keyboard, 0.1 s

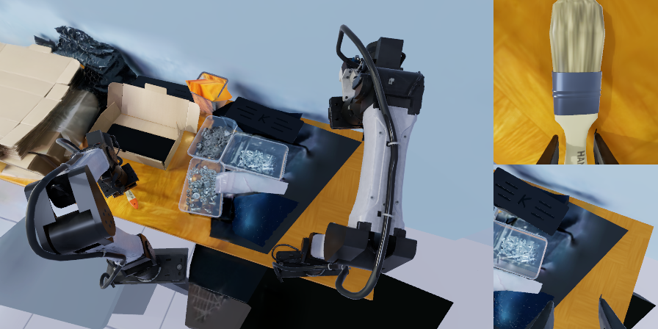R 226 526 417, 0 88 48, 100 -3 4, 36. L -381 812 361, -9 99 11, 81 1 59, 28. Camera 827, 0 87 49, 100 0 0

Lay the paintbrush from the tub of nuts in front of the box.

R> x1 L> f1 s1 z27
